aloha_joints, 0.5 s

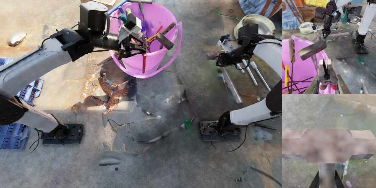R joints -8 89 64 -49 -6 -18, 328 -429 104, 27 6 -96, 18 -98 -1, 21. L joints -44 94 86 -19 39 20, 262 -7 324, 5 -94 -35, -100 -4 -5, 30. Camera -88 8 745, 36 -1 -93, -2 -100 0
[-0.776, 1.635, 1.509, -0.337, 0.683, 0.350, 0.31, -0.136, 1.557, 1.116, -0.860, -0.096, -0.306, 0.23]

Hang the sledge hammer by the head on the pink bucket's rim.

[-0.778, 1.637, 1.449, -0.335, 0.682, 0.372, 0.00, -0.136, 1.555, 1.116, -0.840, -0.096, -0.307, 0.00]
